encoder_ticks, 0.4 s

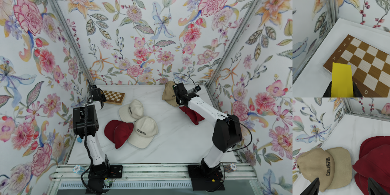R joints 23 100 82 -34 46 72, 444 -240 208, 67 -48 -56, -73 -55 -40, 70. L joints 12 117 73 8 -9 -7, 527 448 90, 75 33 -58, 40 -92 0, 23. Camera -131 59 877, 64 -1 -77, -1 -100 0
2314,3190,2978,1665,2566,2862,70,2187,3379,2878,2135,1944,1969,23

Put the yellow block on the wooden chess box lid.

2314,3190,2978,1665,2566,2862,70,2150,3496,3040,2069,1905,1940,0
